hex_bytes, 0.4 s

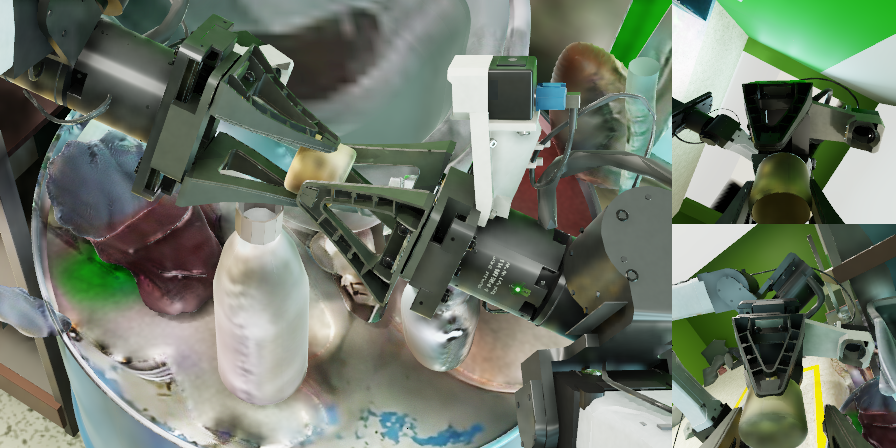R 41 464 365, -92 -11 37, 29 45 85, 58. L 26 453 366, 93 18 -32, 29 -89 35, 38. Camera 784, 8 81 58, 100 -10 0

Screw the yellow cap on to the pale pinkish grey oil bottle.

80D7CD80A80F8087E0FFF8027FB80180A80B807FFF
